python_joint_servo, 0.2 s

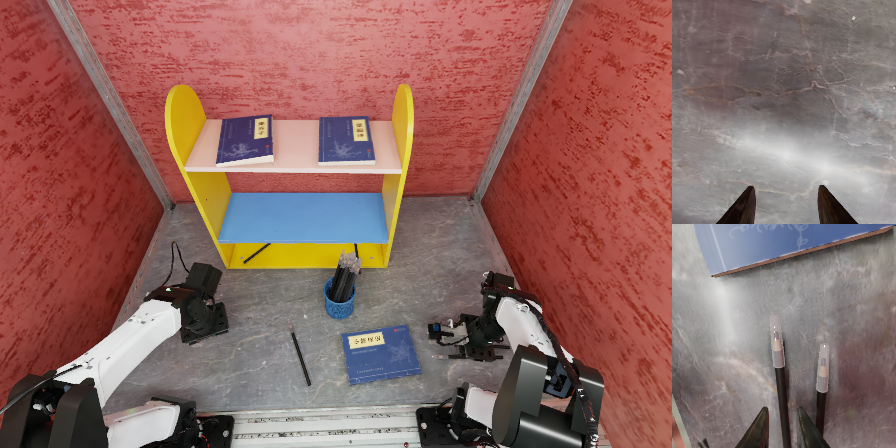R joints -22 71 36 -59 -11 -106, 155 -336 53, 2 18 -98, 99 -12 0, 19. L joints -12 69 40 -49 -7 -31, 218 281 75, 22 8 -97, 33 -94 -1, 41. Camera -125 -22 855, 66 -2 -75, -3 -100 0
right.servo_j([-0.386, 1.235, 0.635, -1.029, -0.184, -1.849])
right.gripper.move(0.019)
left.servo_j([-0.210, 1.210, 0.703, -0.861, -0.129, -0.535])
left.gripper.move(0.041)

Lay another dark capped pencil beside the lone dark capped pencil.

right.servo_j([-0.442, 1.265, 0.663, -1.057, -0.199, -1.960])
left.gripper.move(0.042)
